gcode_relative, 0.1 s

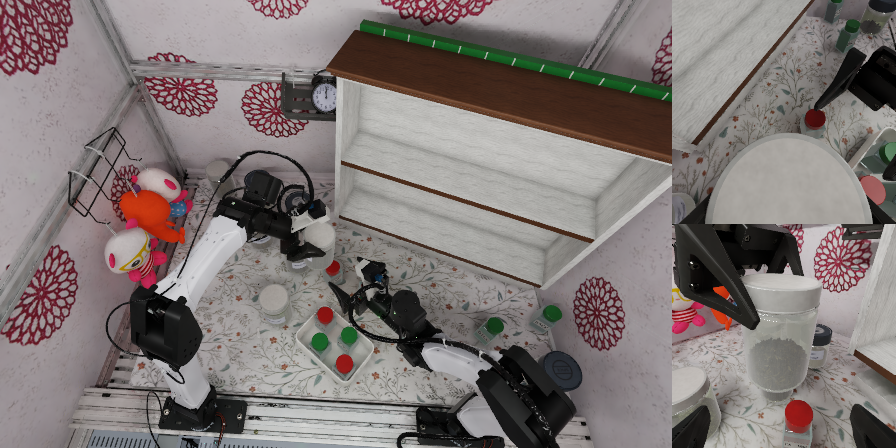R 303 -23 196, 68 73 -7, 73 -68 1, 93. L 368 51 243, 11 -79 -61, -99 -13 -1, 80. Camera -91 -3 982, 57 2 -82, 5 -100 1

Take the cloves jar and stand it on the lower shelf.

T2 G91 G1 X0.7 Y0.4 Z-0.5 A0.0 B0.0 C0.0 S65.9
